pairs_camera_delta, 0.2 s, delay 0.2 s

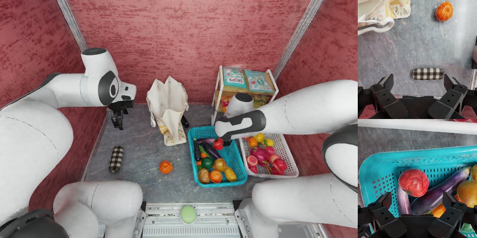R 250 109 882, -4 61 79, 0 79 -61, 85. L -251 7 706, -1 63 78, 3 78 -63, 85. Camera 870, 1 -64 -77

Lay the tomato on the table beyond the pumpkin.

R: position x=-2 y=+10 z=+17 rotation rx=+1.7 ry=+1.1 rz=-0.8 grip=-1
